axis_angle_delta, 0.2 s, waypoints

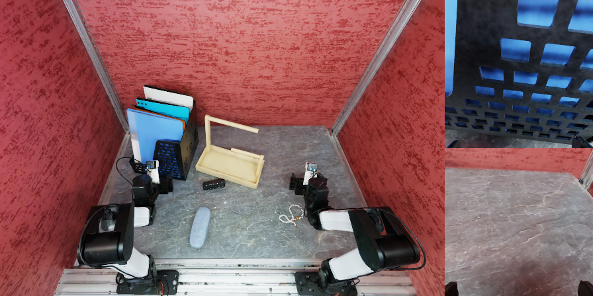R 386 -301 97, 92 -15 -36, -11 -99 12, 94. L 387 316 89, 91 -8 -40, -5 -100 7, 84. Camera -110 66 895, 63 -1 -78, 0 -100 2

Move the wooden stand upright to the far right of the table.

right position: 0.0 3.2 2.8; rotation: -0.97 0.07 0.24 10.1; gripper: 8.8
left position: 0.2 1.0 1.7; rotation: 0.59 0.04 -0.81 12.3; gripper: 7.2
